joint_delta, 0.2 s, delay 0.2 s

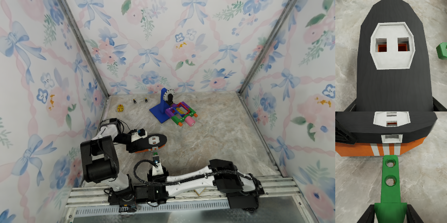R joints 94 131 101 -55 55 84, 108 153 85, 80 10 -59, 12 -99 -1, 37. L joints 14 90 50 -55 45 98, 252 244 89, 10 -70 -70, -99 -13 -1, 74. Camera -123 113 859, 62 -3 -78, -5 -100 1

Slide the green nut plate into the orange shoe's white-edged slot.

R497502486529510487463 L500500500500500500459
